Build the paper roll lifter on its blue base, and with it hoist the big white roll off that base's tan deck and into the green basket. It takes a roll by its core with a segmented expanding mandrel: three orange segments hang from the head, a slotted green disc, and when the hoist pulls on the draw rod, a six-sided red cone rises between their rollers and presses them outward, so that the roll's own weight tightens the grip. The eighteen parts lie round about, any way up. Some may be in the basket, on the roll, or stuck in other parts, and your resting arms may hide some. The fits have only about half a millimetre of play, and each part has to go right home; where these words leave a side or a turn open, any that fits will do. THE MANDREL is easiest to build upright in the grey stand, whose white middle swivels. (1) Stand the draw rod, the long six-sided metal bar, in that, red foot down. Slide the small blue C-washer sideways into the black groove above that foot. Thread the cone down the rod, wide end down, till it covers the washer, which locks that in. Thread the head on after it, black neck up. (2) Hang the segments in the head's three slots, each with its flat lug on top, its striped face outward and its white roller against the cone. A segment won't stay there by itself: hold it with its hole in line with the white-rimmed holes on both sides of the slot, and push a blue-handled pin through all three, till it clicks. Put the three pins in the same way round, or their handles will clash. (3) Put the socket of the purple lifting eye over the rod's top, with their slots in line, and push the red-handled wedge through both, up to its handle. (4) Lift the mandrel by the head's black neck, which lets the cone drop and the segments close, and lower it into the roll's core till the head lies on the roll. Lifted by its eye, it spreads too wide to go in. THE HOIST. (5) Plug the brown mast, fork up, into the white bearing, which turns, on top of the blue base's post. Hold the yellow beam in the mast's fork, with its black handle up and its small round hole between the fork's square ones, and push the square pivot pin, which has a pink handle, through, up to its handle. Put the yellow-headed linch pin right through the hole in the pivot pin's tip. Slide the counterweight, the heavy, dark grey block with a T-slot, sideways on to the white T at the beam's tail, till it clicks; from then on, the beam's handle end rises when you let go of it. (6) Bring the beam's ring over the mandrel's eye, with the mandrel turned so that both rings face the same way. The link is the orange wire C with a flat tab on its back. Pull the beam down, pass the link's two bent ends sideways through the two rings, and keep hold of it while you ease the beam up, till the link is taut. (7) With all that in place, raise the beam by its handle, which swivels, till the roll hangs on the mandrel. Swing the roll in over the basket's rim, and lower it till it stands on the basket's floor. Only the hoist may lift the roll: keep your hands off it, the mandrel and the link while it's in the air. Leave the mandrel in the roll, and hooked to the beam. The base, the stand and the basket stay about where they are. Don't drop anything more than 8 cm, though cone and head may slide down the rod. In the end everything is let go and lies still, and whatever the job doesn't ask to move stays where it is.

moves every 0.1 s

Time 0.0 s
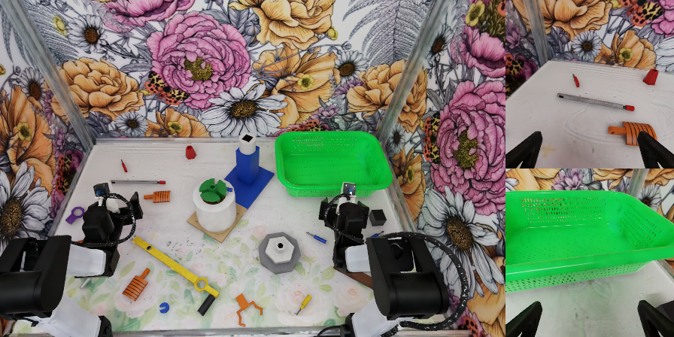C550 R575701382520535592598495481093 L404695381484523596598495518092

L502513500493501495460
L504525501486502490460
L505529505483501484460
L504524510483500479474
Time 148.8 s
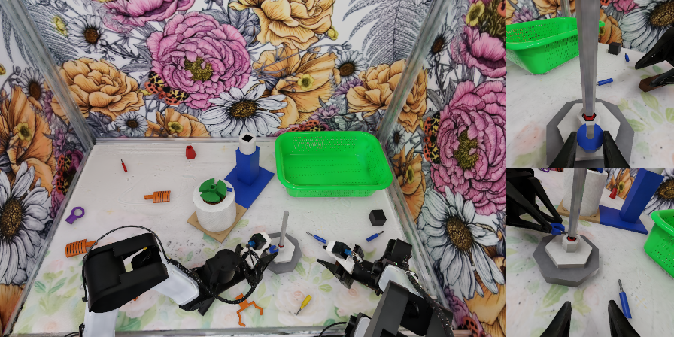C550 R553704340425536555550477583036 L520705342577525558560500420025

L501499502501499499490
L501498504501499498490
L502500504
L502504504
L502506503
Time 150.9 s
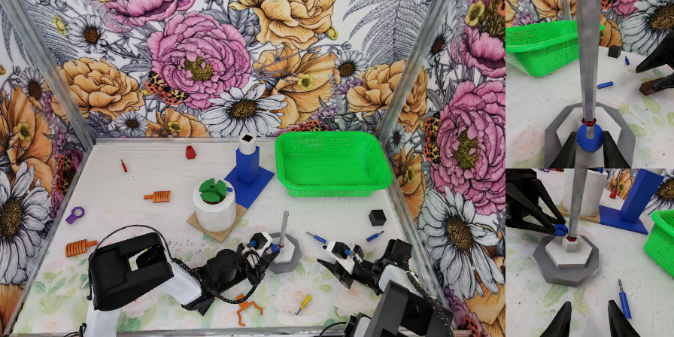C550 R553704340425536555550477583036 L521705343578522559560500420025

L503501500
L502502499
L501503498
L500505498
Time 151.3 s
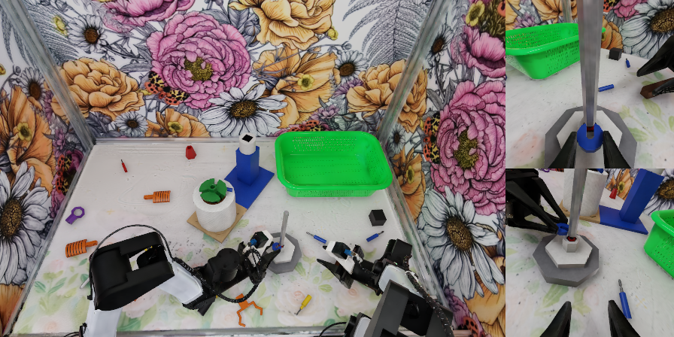C550 R553704340425536555550477583036 L522704344578521559561500421025

L500505498
L499505498
L500505498
L499505499
L499504499
L500503498
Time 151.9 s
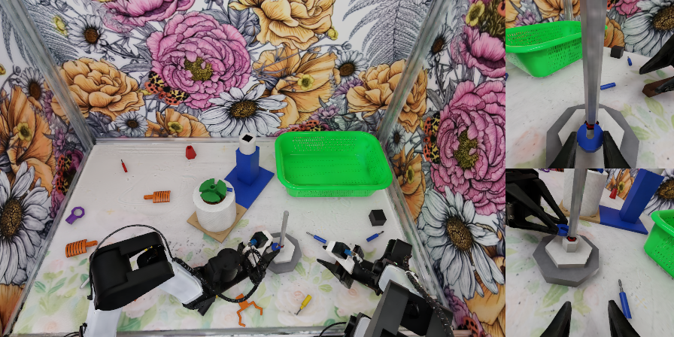C550 R553704340425536555550477583036 L521705344577523560562500421025

L500502498
hold
hold
hold
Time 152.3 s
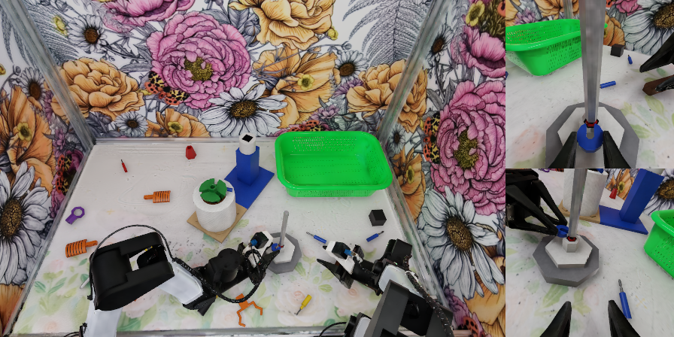C550 R553704340425536555550477583036 L521705344576523560562501421025

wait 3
L500500502
L499500503
L499500503
L500500504
L500500503
L501500503
L501500503
L502500503
L502500503
L502501504501500499490
L501502504
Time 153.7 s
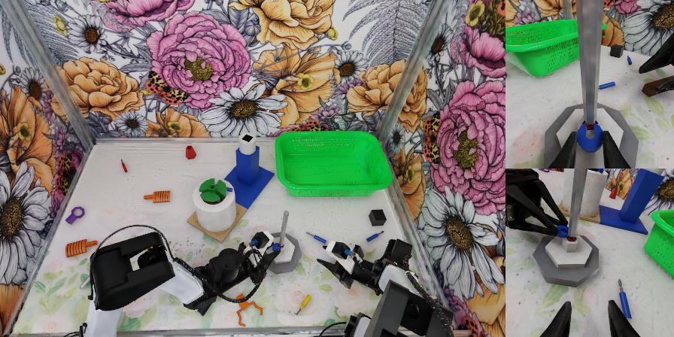C550 R553704340425536555550477583036 L522705344577523560562501421025

L501501503
L501498503
L501498503
L502498503
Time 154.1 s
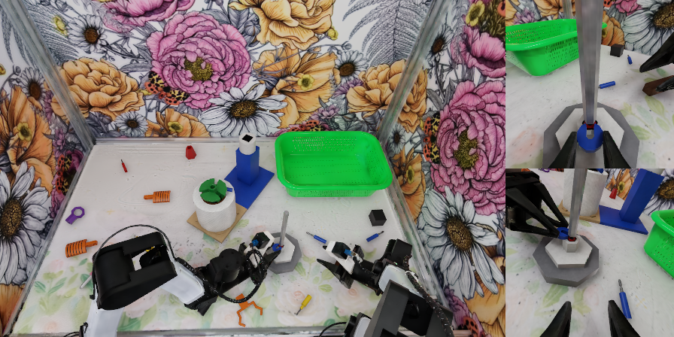C550 R553704340425536555550477583036 L522706344577523560562501421025

L501499503
L500499503
L500500502
L500501502
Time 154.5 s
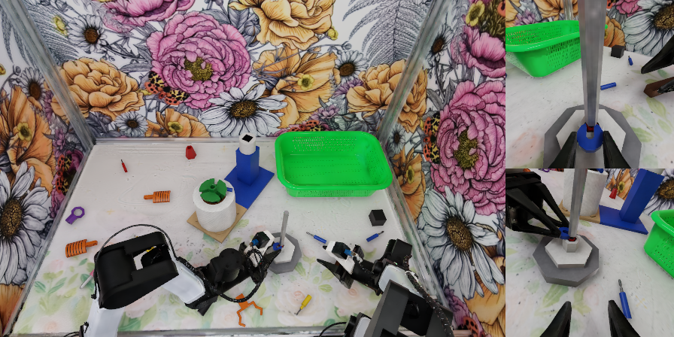C550 R553704340425536555550477583036 L522706345577522560562501421025

hold
L500502501
L500502501
L500502500
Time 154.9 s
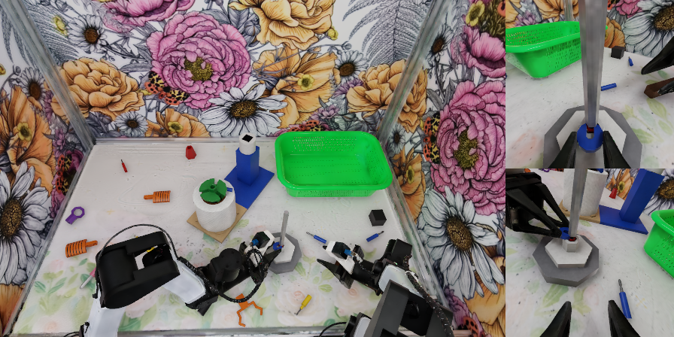C550 R553704340425536555550477583036 L523706345577522560562501421025

L500502500
L500502500
L500502500
L500502500
L499502500
L499502500
L499502500
L499502500
L499502500
L499502500
L499502500
L499502500
L499502500
L499502500
L499502500
L499502500
L499502500
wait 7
L501501500
L502501501
L503500502
L503499502
L504499503
L505498504
L504498503
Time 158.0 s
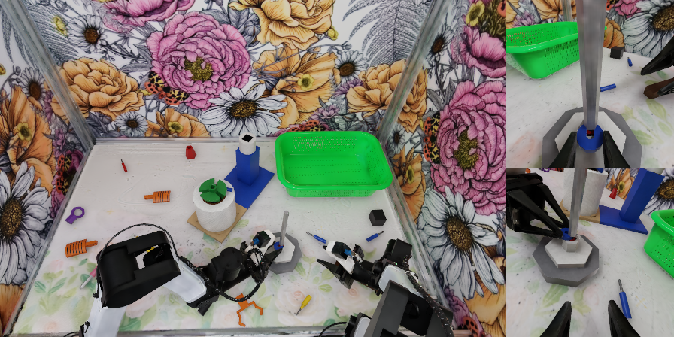C550 R553704340425536555550477583036 L523706345577521560561501421025

L504499502
L503499502
L503499502
L502499502
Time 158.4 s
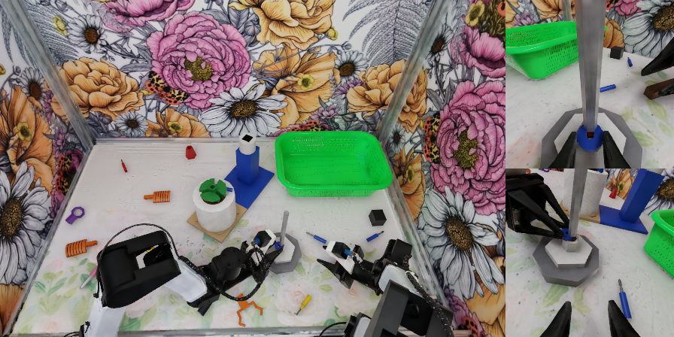C550 R553704340425536555550477583036 L524706346577522560561501421025

L502499501
hold
hold
hold
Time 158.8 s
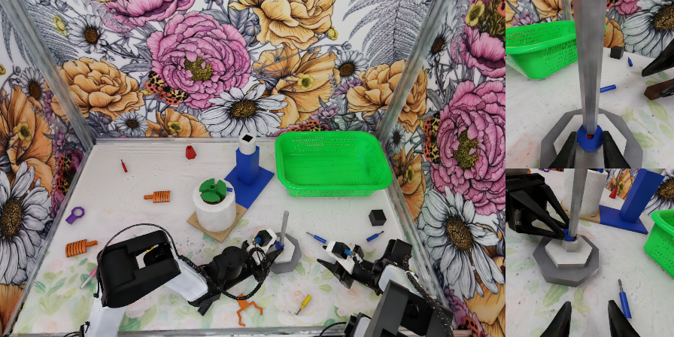C550 R553704340425536555550477583036 L524706346577522560561501421025

L501499501
L501499502
L502499502
L503499502500500499490
L503498502
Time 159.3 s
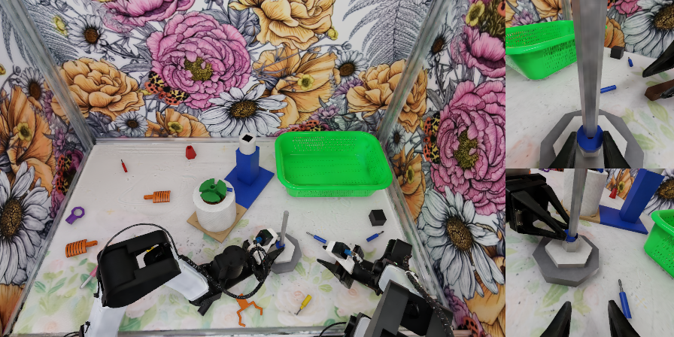C550 R553704340425536555550477583036 L525706346577522560561501421025

L503498503
L502498502
L502498501
hold
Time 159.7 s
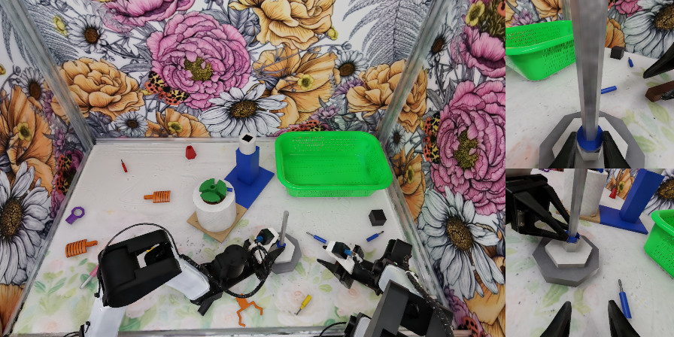C550 R553704340425536555550477583036 L525705347577523560561501421025

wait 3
L500499501501500498528
L500499501501500498528
L500498500500500499523
L502492499
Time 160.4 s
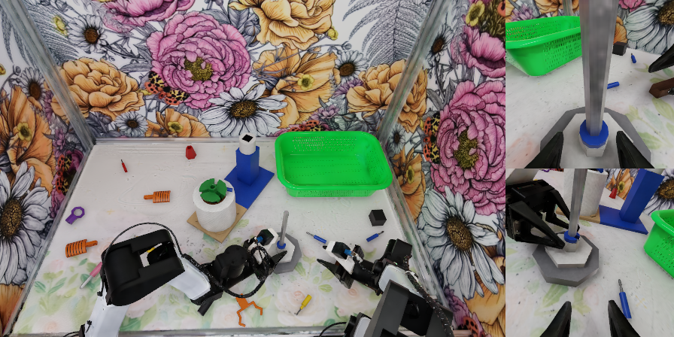C550 R553704340425536555550477583036 L525708347576524560562501421051

L502489498501500497500
L502490498501500497500
L502490498501500497500
L502490499501500497500
L501491500
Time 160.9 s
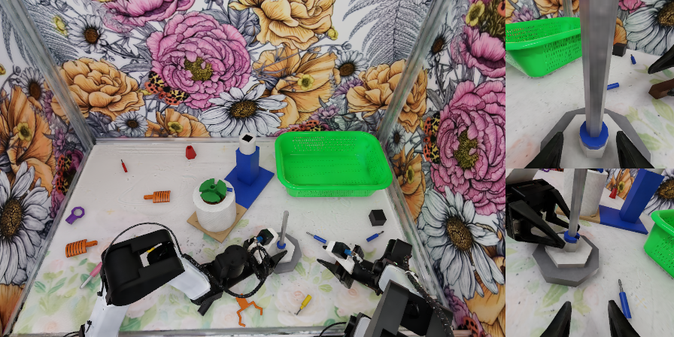C550 R553704340425536555550477583036 L525707347576523560562501421051

L501492500
L500493500
L500495500
L500497500
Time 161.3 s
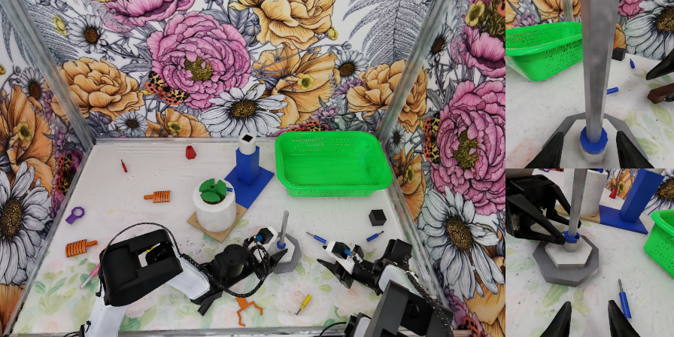C550 R553704340425536555550477583036 L525705348577521560562500421051

hold
hold
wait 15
L494501496499499503500
L488502492498498505500
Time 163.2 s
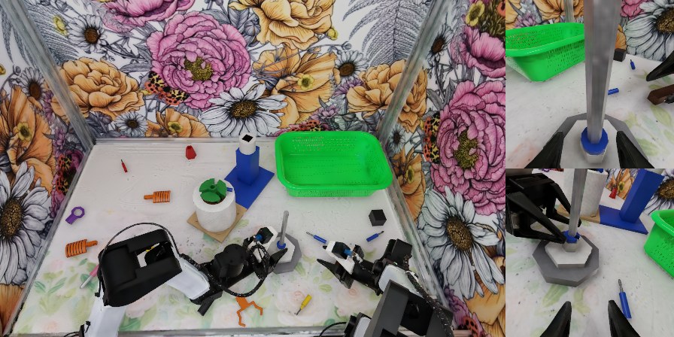C550 R553704340425536555550477583036 L525705348577521561562500422051

L486499490498498506500
L487499491498499506500
L489499493497499506509
L489500494497499507509
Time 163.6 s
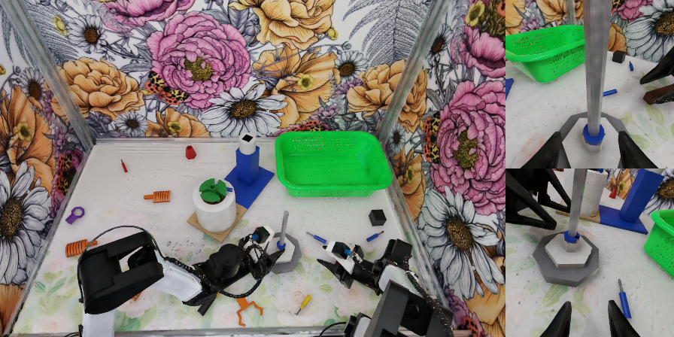C550 R553704340425536555550477583036 L522700345575523562563501422055

L489499493496500507505
L489499492496500508500
L491489494497500506500
L494480495497500505500
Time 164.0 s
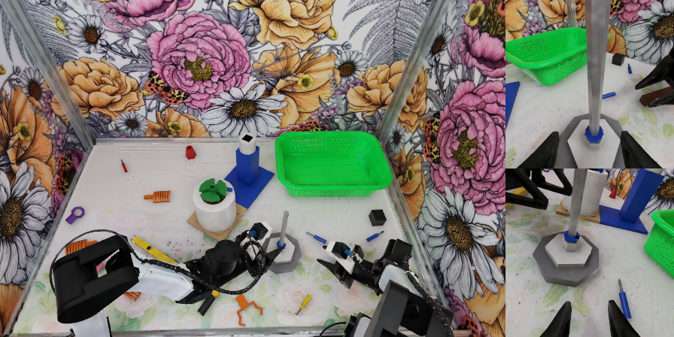C550 R553704340425536555550477583036 L520692344575525562563502423059

L492477493497500505500
L490476492497500506500
L488476487496503507500
L486477483495505508500
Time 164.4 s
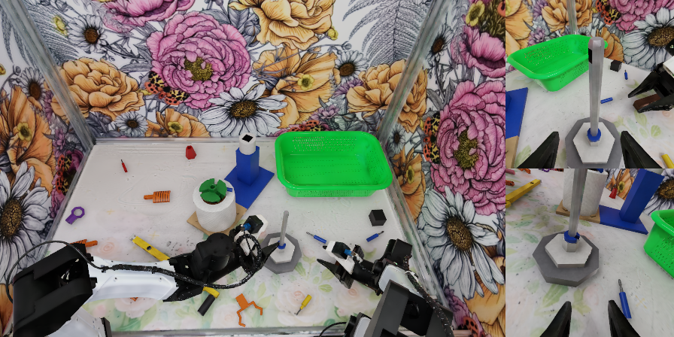C550 R553704340425536555550477583036 L516682341575526561563502422059

L482466492496504504500
L478456502498502501500
L474457524500498499500
L470463542501494498500
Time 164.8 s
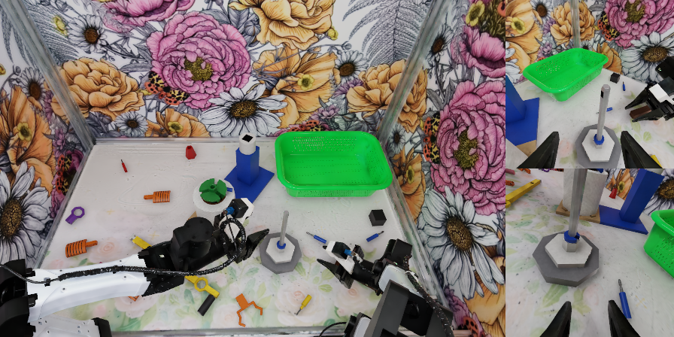C550 R553704340425536555550477583036 L509665341576523561563500422059

L474481546500493500500
L481494542500495502500
L486497537501497502500
L493499527
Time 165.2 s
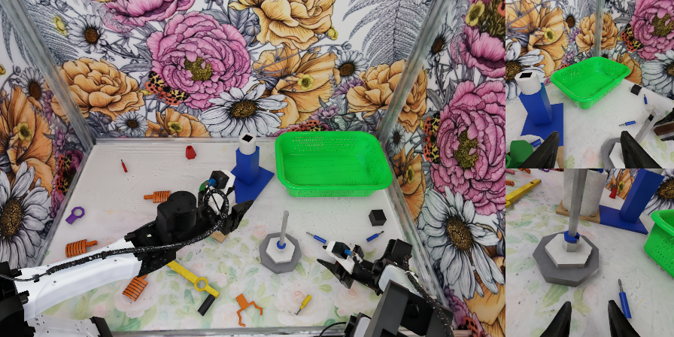C550 R553704340425536555550477583036 L498657357568520570572498431059

L492503530501498502500
L491506533500498503500
L486505541501496503500
L491503532501498502500
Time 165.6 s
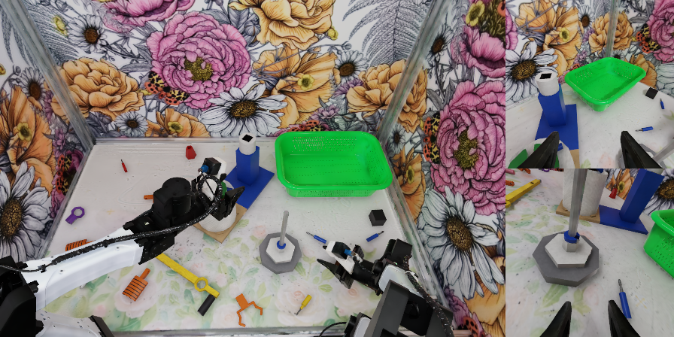C550 R553704340425536555550477583036 L493657367563521574576499435059

L490504530501498502500
L488505532501498502500
L482505540502496502500
L488504531502498501500
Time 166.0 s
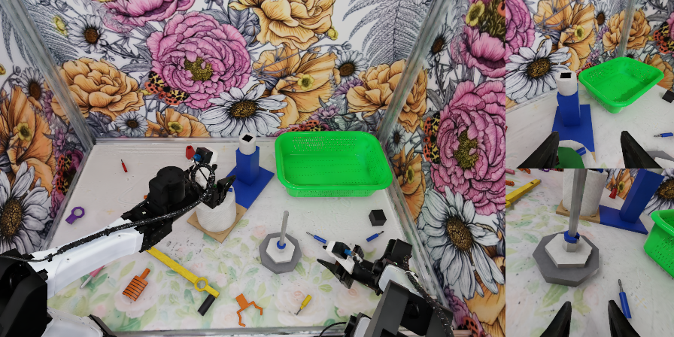C550 R553704340425536555550477583036 L487658375559522578580499440059

L488504530502498501500
L486503532503498501500
L480503539503497501500
L485503531503498501500
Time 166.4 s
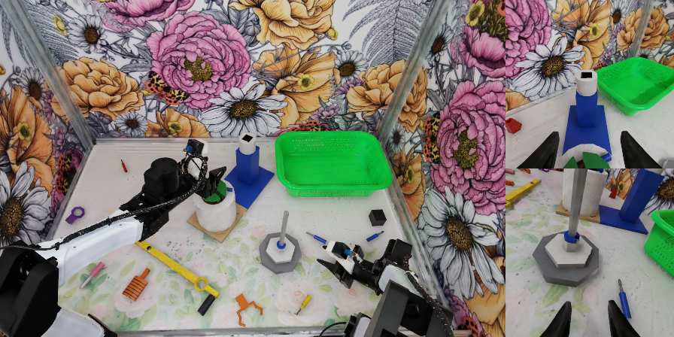C550 R553704340425536555550477583036 L479661385553523581584499445059

L486504530503499501500
L484504531503499501500
L478505537503497501500
L482505530503498501500
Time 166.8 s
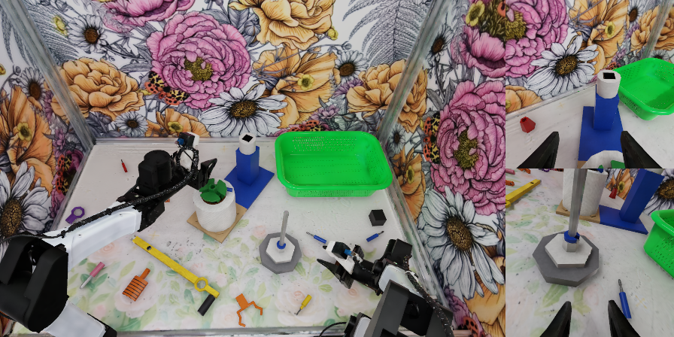C550 R553704340425536555550477583036 L473662392550523584586499449059

L483507529503498501500
L482507530503499501500
L476508536503497501500
L480506529503498501500
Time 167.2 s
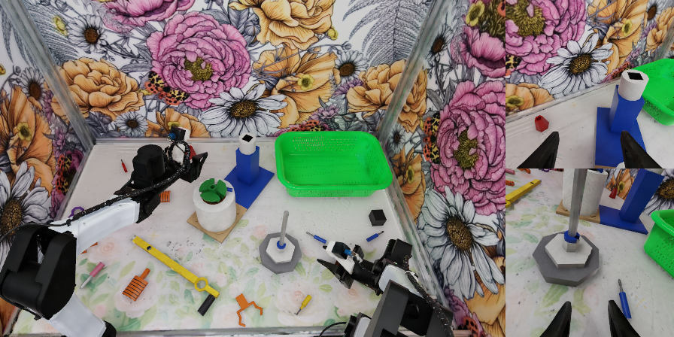C550 R553704340425536555550477583036 L463665401544523587589499455059

L481508528504499501500
L481509529504499501500
L474512535504498501500
L479510529503498501500
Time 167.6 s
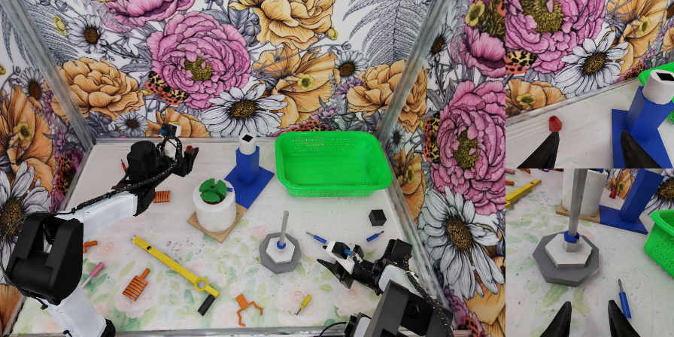C550 R553704340425536555550477583036 L455668408540523589591499459059

L480511527504499501500
L480512528505499501500
L475515534505498501500
L479514528504498501500
